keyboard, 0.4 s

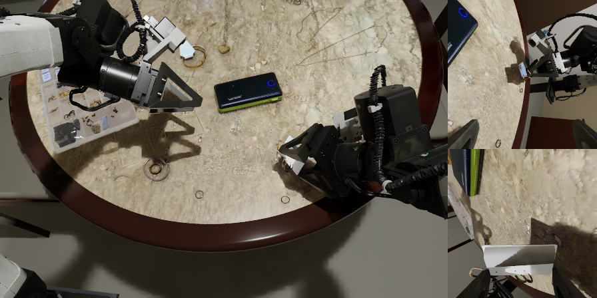R 91 515 232, -64 69 34, 55 72 -42, 64. L -86 428 305, 91 39 -16, 27 -83 -49, 94. Camera 568, -6 89 45, 100 7 0

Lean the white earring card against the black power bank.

R> a13 r6 w6 i8 q8 j5 x3 L> d34 f20 w4 k2 e5 l7
